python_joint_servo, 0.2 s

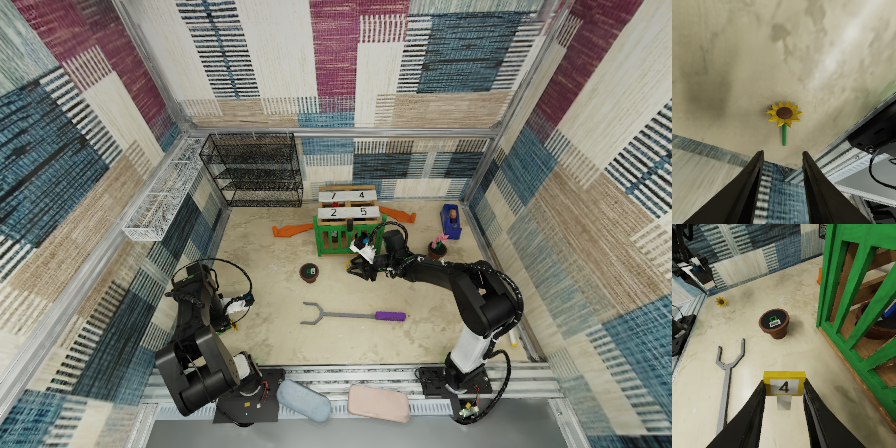R joints 26 102 54 6 -45 -19, 334 -10 102, 17 87 -47, 93 -29 -21, 37. L joints 29 72 47 -64 -7 93, 154 416 74, -6 12 -99, -89 -46 0, 39. Camera -124 30 897, 64 1 -77, -1 -100 -2
right.servo_j([0.452, 1.772, 0.944, 0.111, -0.785, -0.324])
right.gripper.move(0.037)
left.servo_j([0.513, 1.255, 0.816, -1.117, -0.119, 1.622])
left.gripper.move(0.039)

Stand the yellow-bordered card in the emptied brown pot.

right.servo_j([0.451, 1.840, 0.922, 0.453, -0.929, -0.291])
right.gripper.move(0.000)
